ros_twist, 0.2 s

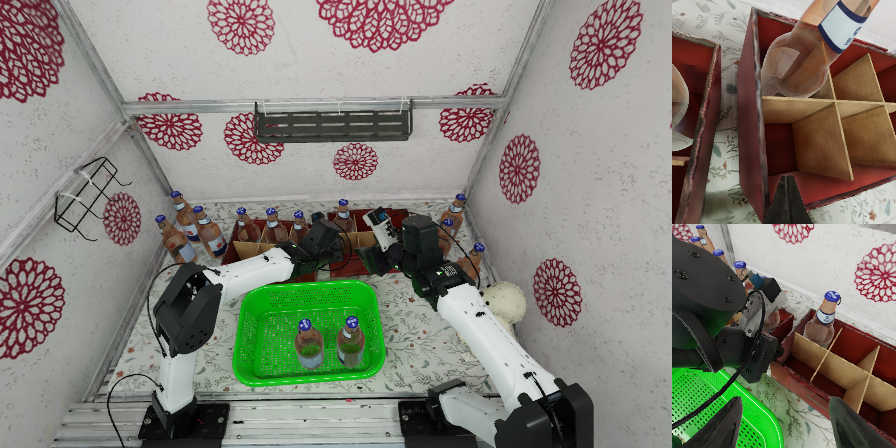R 330 -141 275, 69 55 -47, 63 -77 2, 63. L 421 -56 138, 66 -33 -67, -6 -92 38, 0. Camera -128 -63 865, 67 0 -74, -1 -100 -1

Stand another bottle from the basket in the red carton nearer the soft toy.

right_twist: {linear: {x: -0.145, y: 0.019, z: -0.001}, angular: {x: -0.02, y: -0.02, z: 0.13}}
right_gripper: {position: 0.064}
left_twist: {linear: {x: 0.000, y: -0.002, z: 0.000}, angular: {x: 0.00, y: 0.00, z: 0.00}}
left_gripper: {position: 0.000}
